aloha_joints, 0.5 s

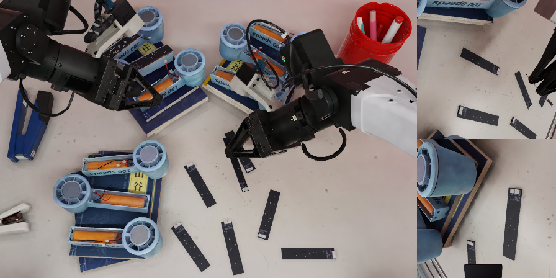R joints 25 96 65 -41 -43 5, 269 -58 117, -8 72 -69, 41 -61 -68, 18. L joints -15 99 82 -52 46 11, 337 90 184, 5 -76 -64, -59 -54 60, 74. Camera -2 -3 711, 44 -2 -90, -2 -100 1
[-0.262, 1.732, 1.424, -0.905, 0.810, 0.193, 0.80, 0.433, 1.674, 1.128, -0.720, -0.755, 0.086, 0.20]

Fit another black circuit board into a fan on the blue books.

[-0.284, 1.516, 1.006, -0.453, 1.188, -0.232, 0.79, 0.356, 1.566, 1.007, -0.431, -1.171, 0.308, 0.00]
